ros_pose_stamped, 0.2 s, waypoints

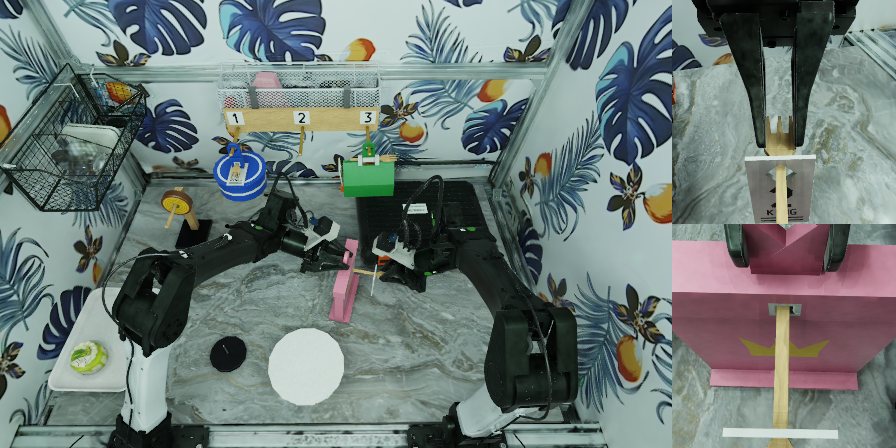R 323 -173 155, 17 71 -68, 98 -22 1, 20. L 346 -78 177, -23 -94 -26, -97 24 -1, 31. Camera -127 -58 898, 63 0 -78, -1 -100 0
right_pose: {position: {x: 0.3231, y: -0.1731, z: 0.1552}, orientation: {x: -0.713, y: -0.576, z: -0.315, w: 0.245}}
right_gripper: {position: 0.0200}
left_pose: {position: {x: 0.3464, y: -0.0783, z: 0.1772}, orientation: {x: 0.485, y: -0.627, z: 0.378, w: 0.478}}
left_gripper: {position: 0.0307}

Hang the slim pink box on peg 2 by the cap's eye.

right_pose: {position: {x: 0.3270, y: -0.1651, z: 0.1552}, orientation: {x: -0.714, y: -0.575, z: -0.314, w: 0.246}}
right_gripper: {position: 0.0085}
left_gripper: {position: 0.0239}
